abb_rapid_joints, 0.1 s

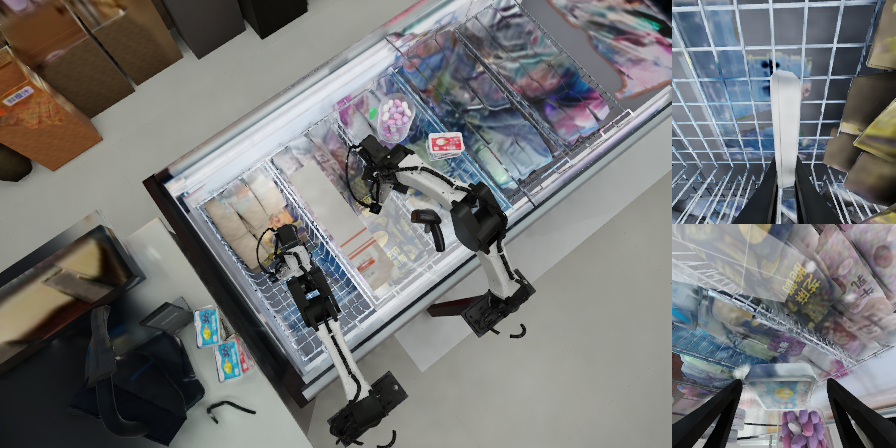R joints 7 134 105 -55 13 -117, 471 -207 427, 12 -21 -97, 84 55 -1, 87. L joints -11 176 120 -34 0 -100, 460 141 146, -1 -1 -100, 100 0 -1, 15. Camera 229 166 1620, 18 -14 -97, -60 -80 0
T_ROB_R: MoveAbsJ [7.2,133.9,104.9,-55.4,12.8,-116.7], vmax, fine, tool0;
T_ROB_R: g_MoveTo 86.9;
T_ROB_L: MoveAbsJ [-10.7,175.9,119.7,-34.0,0.2,-100.4], vmax, fine, tool0;
T_ROB_L: g_MoveTo 14.9;

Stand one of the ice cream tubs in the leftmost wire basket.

T_ROB_R: g_MoveTo 65.4;
T_ROB_L: g_MoveTo 29.9;
